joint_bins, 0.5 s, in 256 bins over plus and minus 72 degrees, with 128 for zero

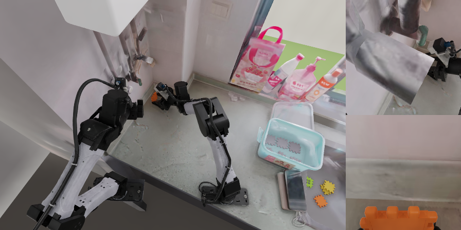R joints 24 137 82 23 -39 -20, 484 106 28, 34 86 -39, 93 -37 -1, 54. L joints -22 53 66 -49 -18 -12, 277 177 302, 84 0 -55, 0 -100 0, 92. Camera -139 -15 928, 50 2 -86, 4 -100 0

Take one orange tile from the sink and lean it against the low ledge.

128 131 130 129 128 128 122 128 128 128 128 128 128 255
